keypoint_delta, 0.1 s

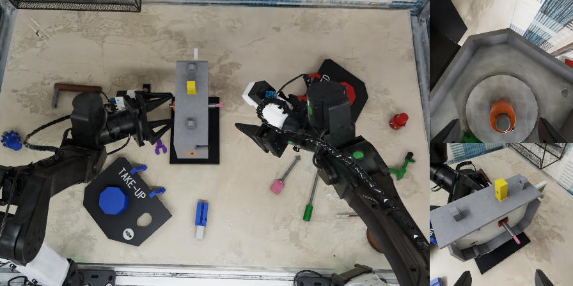R 74 749 294, -72 52 47, 53 -3 85, 57. L -99 871 354, 88 22 42, -4 -84 54, 66. Camera 1002, 1 95 30, 100 -1 0

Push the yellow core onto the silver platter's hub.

R500500500498500496503500504 L491495495502492497500501495
